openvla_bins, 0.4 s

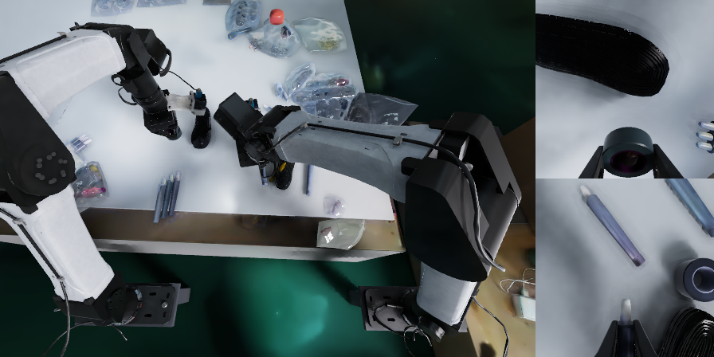R -23 -70 586, -7 -5 100, 98 -17 6, 15. L -262 -133 599, 0 41 91, 29 87 -39, 42. Camera 554, -1 -42 -91

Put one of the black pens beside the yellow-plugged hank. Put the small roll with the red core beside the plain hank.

128 133 142 129 133 136 31 128 135 144 128 127 126 105
